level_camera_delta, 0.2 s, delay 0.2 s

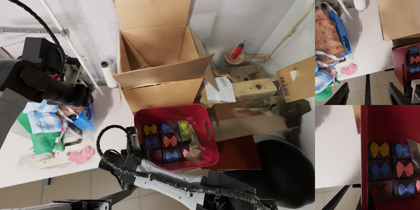R -87 649 129, -1 80 60, 99 -8 13, 4. L -261 437 242, 1 95 32, 100 1 -5, 62. Camera 850, 0 89 45, 100 0 0

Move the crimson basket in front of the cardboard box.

R470522506498501488496 L500500500500500500501
